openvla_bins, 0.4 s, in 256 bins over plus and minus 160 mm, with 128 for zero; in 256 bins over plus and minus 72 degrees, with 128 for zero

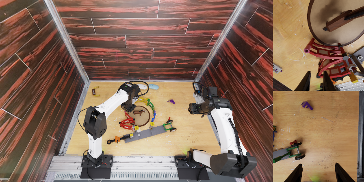R 381 125 765, 0 28 96, 100 0 0, 60. L -67 143 856, -9 59 81, 79 53 -30, 21. Camera 911, 0 -62 -78

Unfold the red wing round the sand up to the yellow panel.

128 128 128 128 128 128 161 133 133 122 141 89 71 53
